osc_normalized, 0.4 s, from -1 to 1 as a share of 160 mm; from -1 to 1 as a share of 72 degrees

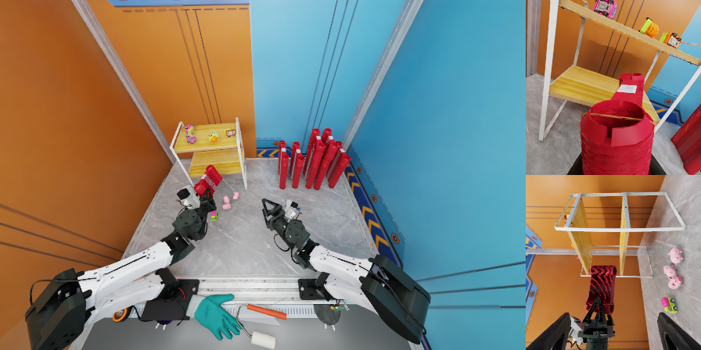R 271 -69 199, 81 59 -1, 0 -1 -100, 78. L 322 186 237, 100 8 -3, 8 -93 36, 36. Camera -54 -62 794, 64 0 -77, 0 -100 0

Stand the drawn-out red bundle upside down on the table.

[0.000, -0.003, 0.002, 0.000, 0.000, 0.000, -0.68, -0.044, -0.564, -0.094, -0.424, 0.172, -0.196, 1.00]
